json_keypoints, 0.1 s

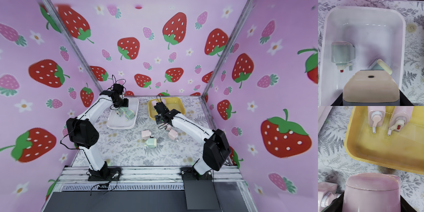R 349 -78 166, 53 15 -83, 32 -95 3, 55. L 470 238 183, 44 4 -90, 7 -100 -1, 56. Camera -53 -57 801, 64 0 -77, -1 -100 0
{"right": {"points": [284.5, -95.5, 265.8, 336.6, -41.9, 164.6, 360.5, -113.4, 167.2]}, "left": {"points": [417.5, 233.1, 290.9, 472.3, 200.0, 182.6, 467.3, 275.5, 183.5]}}

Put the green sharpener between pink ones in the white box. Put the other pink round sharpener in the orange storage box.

{"right": {"points": [356.3, -122.0, 283.8, 420.7, -83.7, 188.4, 431.1, -116.5, 188.5]}, "left": {"points": [476.1, 247.6, 291.1, 533.2, 238.5, 184.6, 528.5, 273.0, 184.8]}}
